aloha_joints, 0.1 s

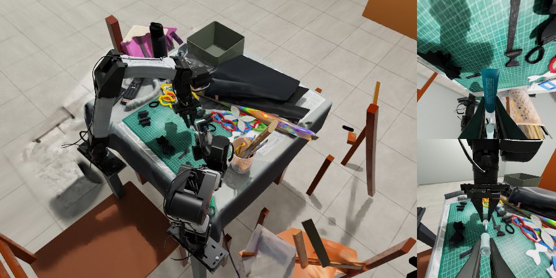R joints 23 77 19 39 -40 -13, 266 -30 136, 42 87 -26, 90 -43 -1, 15. L joints -25 112 90 -69 21 -88, 304 52 99, -17 -32 -93, 89 -45 -1, 17. Camera -228 -502 1060, 44 38 -81, 66 -75 0
[-0.437, 1.956, 1.566, -1.206, 0.374, -1.544, 0.18, 0.393, 1.348, 0.329, 0.675, -0.699, -0.220, 0.16]

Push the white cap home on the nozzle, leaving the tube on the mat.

[-0.439, 1.948, 1.572, -1.205, 0.397, -1.560, 0.15, 0.393, 1.342, 0.327, 0.688, -0.707, -0.209, 0.00]
